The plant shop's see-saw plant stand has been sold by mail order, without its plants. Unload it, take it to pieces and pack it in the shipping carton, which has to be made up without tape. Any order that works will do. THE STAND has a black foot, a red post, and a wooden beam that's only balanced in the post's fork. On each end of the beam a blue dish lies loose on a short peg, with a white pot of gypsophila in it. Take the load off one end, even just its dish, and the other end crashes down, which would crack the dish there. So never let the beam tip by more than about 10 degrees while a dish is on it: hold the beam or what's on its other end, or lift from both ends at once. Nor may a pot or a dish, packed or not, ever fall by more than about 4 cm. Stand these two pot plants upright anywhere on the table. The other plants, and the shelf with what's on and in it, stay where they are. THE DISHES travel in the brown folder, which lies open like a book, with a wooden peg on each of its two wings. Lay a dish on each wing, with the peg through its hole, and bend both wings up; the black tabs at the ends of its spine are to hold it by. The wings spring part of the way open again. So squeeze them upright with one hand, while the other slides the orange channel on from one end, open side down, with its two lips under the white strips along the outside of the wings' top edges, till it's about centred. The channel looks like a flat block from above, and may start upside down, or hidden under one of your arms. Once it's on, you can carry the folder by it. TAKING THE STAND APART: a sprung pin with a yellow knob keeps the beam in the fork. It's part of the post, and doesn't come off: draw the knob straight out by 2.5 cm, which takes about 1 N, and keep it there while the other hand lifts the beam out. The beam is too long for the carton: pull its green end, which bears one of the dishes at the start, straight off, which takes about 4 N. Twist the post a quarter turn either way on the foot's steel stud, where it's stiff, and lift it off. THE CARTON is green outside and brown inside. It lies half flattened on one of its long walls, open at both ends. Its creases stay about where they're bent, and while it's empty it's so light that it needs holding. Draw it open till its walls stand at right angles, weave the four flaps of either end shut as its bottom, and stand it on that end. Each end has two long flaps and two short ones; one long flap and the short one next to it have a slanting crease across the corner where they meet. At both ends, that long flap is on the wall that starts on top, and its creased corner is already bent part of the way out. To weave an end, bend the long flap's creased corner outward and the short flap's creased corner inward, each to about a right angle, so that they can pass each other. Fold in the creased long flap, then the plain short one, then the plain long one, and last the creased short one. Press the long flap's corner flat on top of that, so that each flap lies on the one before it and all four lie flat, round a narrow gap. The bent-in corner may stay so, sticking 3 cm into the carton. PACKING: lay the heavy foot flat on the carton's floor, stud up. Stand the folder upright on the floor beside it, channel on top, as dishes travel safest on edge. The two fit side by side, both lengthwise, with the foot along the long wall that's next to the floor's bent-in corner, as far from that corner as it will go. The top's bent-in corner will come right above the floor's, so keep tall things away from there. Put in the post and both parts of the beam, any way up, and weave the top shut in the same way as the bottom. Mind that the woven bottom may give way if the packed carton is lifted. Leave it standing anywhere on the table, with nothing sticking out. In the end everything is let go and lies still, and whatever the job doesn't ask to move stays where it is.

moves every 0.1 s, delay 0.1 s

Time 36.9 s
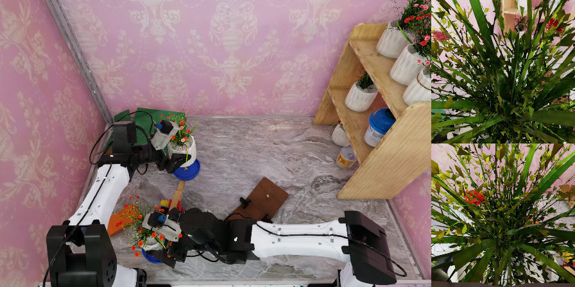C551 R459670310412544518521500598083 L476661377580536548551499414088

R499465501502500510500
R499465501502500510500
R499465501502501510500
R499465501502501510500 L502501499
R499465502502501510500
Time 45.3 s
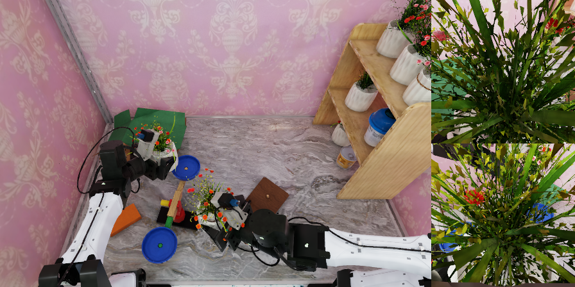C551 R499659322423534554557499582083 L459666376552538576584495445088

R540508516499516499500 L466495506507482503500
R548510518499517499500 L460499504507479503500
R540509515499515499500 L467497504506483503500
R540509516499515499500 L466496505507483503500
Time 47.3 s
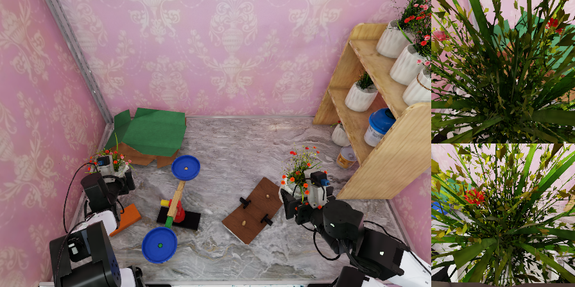C551 R559660341473532591596502528083 L410695376484540590598497519088

R549528502497524497500 L449505500506476505500
R551527501497526497500 L448505499506474506500
R543524500497523497500 L455500499507477506500
R545525499498524497500 L465496499507482506500
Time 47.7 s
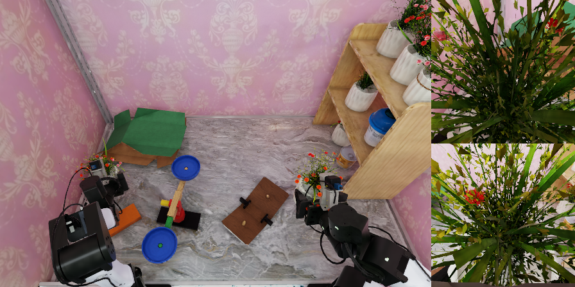C551 R572665342492533594600502508083 L399704376468543585593498536088

R548525498498524498500 L472492500508486507500
R543523498498522498500 L478490501508489507500
R545524497498523497500 L482496500506491506500
R545524497498523497500 L484500498506492505500
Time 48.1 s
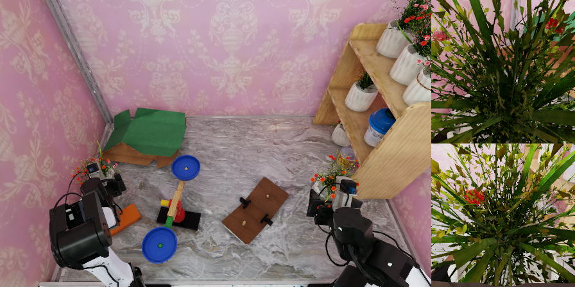C551 R584668342510532594599503489083 L395707376463540584591498541088

R541523496498520497500 L485499498505493505500
R545522496497522497500 L486501498505493505500
R544522495497522497500 L486501499505493505500
R539522496497520497500 L487503498504493505500
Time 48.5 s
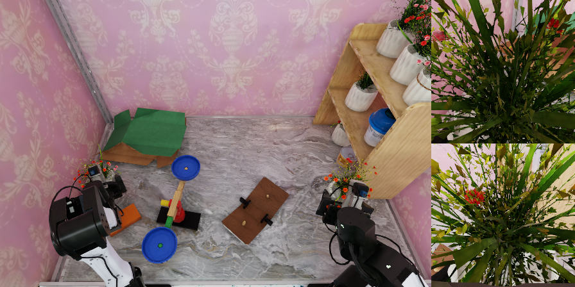C551 R595672341526533591596503471083 L395710377462538584591498542088

R539523496498520498500 L489502496503493504500
R540522497499520499500 L490502494501493502500
R535518498500518499500 L490502493500494502500
R535519499500518499500 L491502494499494501500
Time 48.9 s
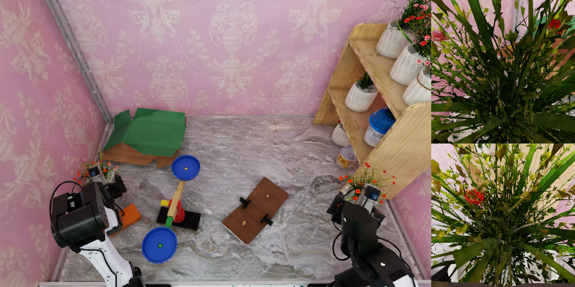C551 R610678339549534580585501447083 L394710377461534585591499542088

R534520502500517499500 L491502494499494501500
R532520502499515499500 L490502493499493502500
R534521502499516499500 L490502493499493502500
R534520504501516499500 L490502493499493501500
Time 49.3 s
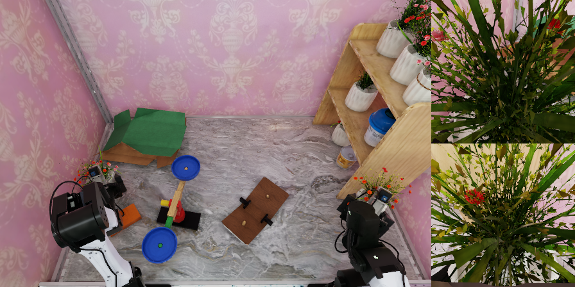C551 R620683339561535571576500435083 L394710377461534585591499542088

R530519505501515499500 L490502494499494501500
R533520505501516499500 L491502494499494501500
R534519506503517499500 L491502494499494501500
R533516505505516499500 L490502493499493502500
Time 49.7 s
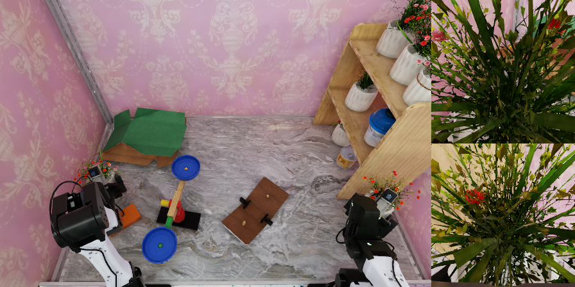C551 R630690341572537559564497423083 L394710377461534585591499542088

R534519504505517499500 L490502493499493502500
R533519503506518498500 L490502494499493501500
R532516504507518498500 L491502494499494501500
R524514501507515497500 L491502494499494501500
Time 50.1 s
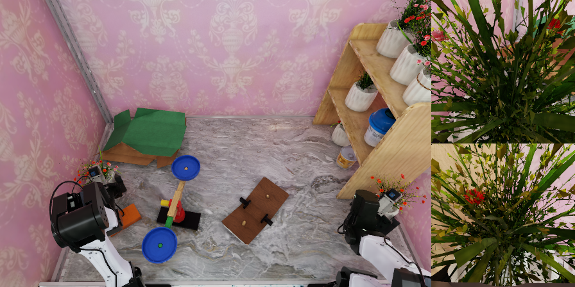C551 R639700343579540546552494415083 L394710377461534585591499542088

R518507500509512496500 L491502494499494501500
R513504500509509495500 L490502494499493501500
R509507497507507496500 L490502494499493502500
R507509493505507497500 L491502494499494501500
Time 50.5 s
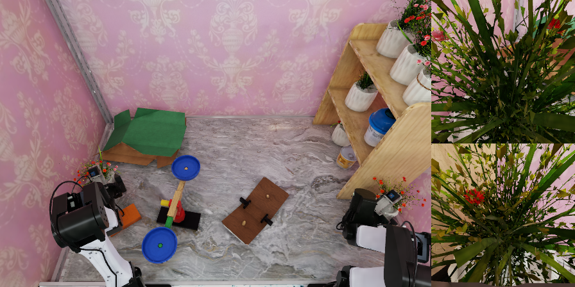C551 R644705345582538542546497412083 L394710377460534585590499543088

R505507489503506498500 L492502494499495501500
R505508487502506498500 L493502495499495501500
R504510486501506498500 L493502495499495501500
R504515486499506498500 L493502495499495501500
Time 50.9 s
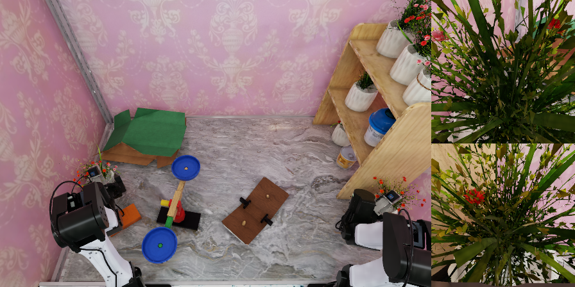C551 R644706347583535543546501411083 L394710377460534585590499543088

R503516485499506499500 L493502495499495501500
R503514485499506499500 L493502495499495501500
R503509485500506498500 L494502495499496501500
R503507485500506498500 L496502497
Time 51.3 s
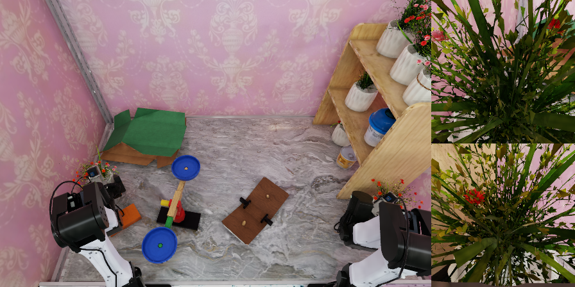C551 R644709347583536543546500411083 L392710376457534584589500546088

R503506485499506499500 L498502498
R502506485498506499500 L498502498
R502506485498505499500 L498502498
R502506485498505499500 L499502498
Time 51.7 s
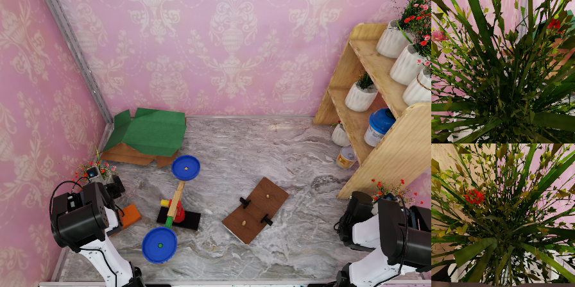C551 R645709347583535543545501411083 L392710376456534583588500547088

R502506485498505499500 L499502498
R502507485497505499500 L499502498
R502507484497505499500 L499502499
R502507484497505499500 L499502499
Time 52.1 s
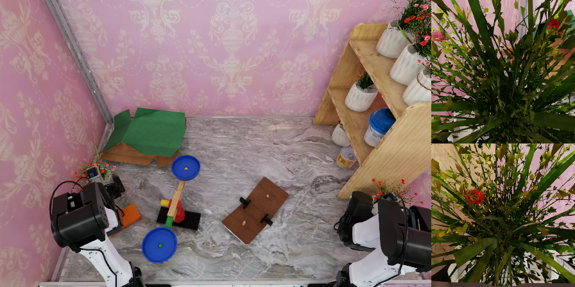C551 R645709347584534543545502411083 L392710376456534583588500547088

R502507484497505499500 L499502499
R502508484497505499500 L499502499
R502508484497505499500 L499502499
R502507486497505499500 L499502499
R502505489498504500500 L499502499
R502504490498504500500 L499502499
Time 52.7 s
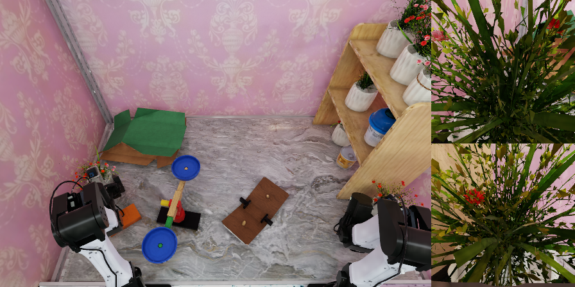C551 R645710346584534542544501410083 L392710376456534583588500547088

R502505490498504500500 L499502499
R502505490498504500500 L499502499
R502505490498504500500 L500502499
R502505490498504500500 L500502499
R501505490498504500500 L500502499
R501505490497503500500 L500502499
R501505492497502500500 L500502499
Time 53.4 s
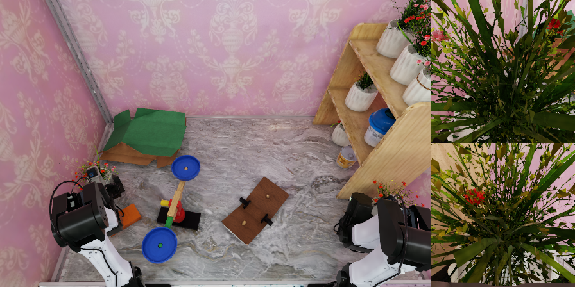C551 R645709345585534540542501409083 L392710376456534583588500547088

R500505493497501500500 L500502499
R500505494 L500502499
R500505494 L500502499
R500504495
R500504495 L500502499
R500506495498501500490 L500502499499500500490
R500507495 L500502499
R500509495 L500502499499500500514
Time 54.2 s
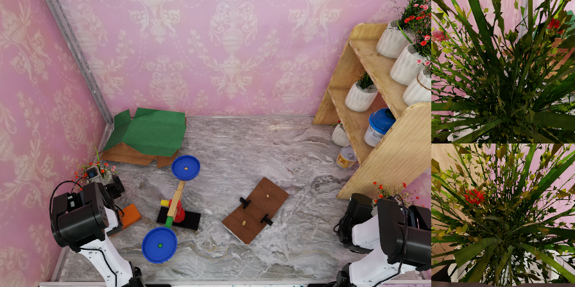C551 R645710344585534540542501409083 L392710376456534583588500547088

R500509495
R500509495498501500504 L501497497
R499509495497500501500 L504492496
R498509494496500501514 L507479491
